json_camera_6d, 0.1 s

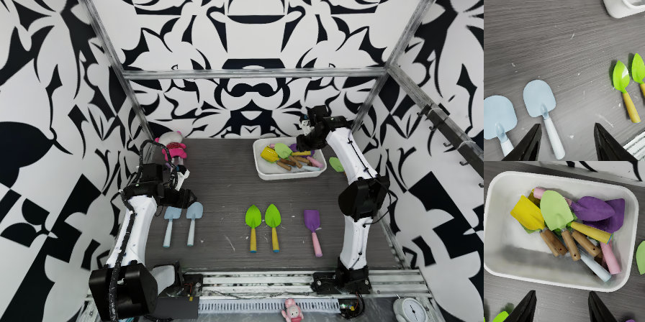R 272 -61 915, -9 23 97, 98 -17 13, 53. L -206 143 802, 41 21 89, 90 7 -43, 55. Camera 895, 0 -62 -78
{"right": {"position": [0.272, -0.061, 0.915], "rotation": [-0.191, -0.959, 0.208, 0.977, -0.166, 0.131], "gripper": 0.053}, "left": {"position": [-0.206, 0.143, 0.802], "rotation": [0.147, -0.976, 0.158, 0.902, 0.067, -0.426], "gripper": 0.055}}

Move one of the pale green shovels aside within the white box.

{"right": {"position": [0.279, -0.059, 0.920], "rotation": [-0.243, -0.945, 0.219, 0.962, -0.206, 0.181], "gripper": 0.048}, "left": {"position": [-0.206, 0.143, 0.802], "rotation": [0.148, -0.976, 0.157, 0.902, 0.068, -0.426], "gripper": 0.056}}
